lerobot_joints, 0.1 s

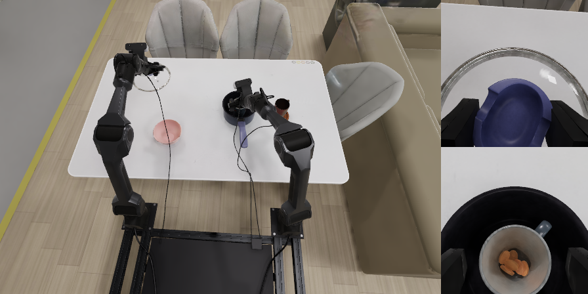R joints 21 114 -85 -1 22 2, 504 -106 119, 63 23 -74, 34 -94 0, 80. L joints 1 115 -117 1 57 -3, 542 291 255, 65 2 -76, 3 -100 0, 52. Camera -193 -46 955, 48 3 -88, 4 -100 -1
{"right_j1.pos": 20.7, "right_j2.pos": 114.3, "right_j3.pos": -84.7, "right_j4.pos": -1.3, "right_j5.pos": 22.2, "right_j6.pos": 1.8, "right_grip.pos": 99, "left_j1.pos": 0.9, "left_j2.pos": 114.9, "left_j3.pos": -117.3, "left_j4.pos": 0.8, "left_j5.pos": 56.6, "left_j6.pos": -2.7, "left_grip.pos": 64}

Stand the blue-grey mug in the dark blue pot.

{"right_j1.pos": 19.3, "right_j2.pos": 110.9, "right_j3.pos": -83.3, "right_j4.pos": -1.7, "right_j5.pos": 26.3, "right_j6.pos": 2.1, "right_grip.pos": 100, "left_j1.pos": -2.5, "left_j2.pos": 117.5, "left_j3.pos": -120.7, "left_j4.pos": 0.5, "left_j5.pos": 57.5, "left_j6.pos": -2.1, "left_grip.pos": 14}
